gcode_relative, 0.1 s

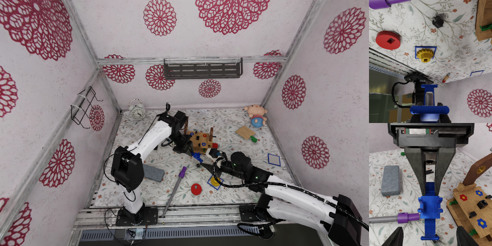R 205 -38 209, 53 77 -36, 84 -53 10, 54. L 250 29 189, -24 -54 -81, 84 -53 11, 16. Camera -133 65 891, 64 -1 -77, -3 -100 -1

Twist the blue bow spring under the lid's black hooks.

T1 G91 G1 X2.4 Y4.6 Z-1.7 A0.0 B0.0 C0.0 S55.0
T2 G91 G1 X0.0 Y0.0 Z0.0 A0.0 B0.0 C0.0 S0.0
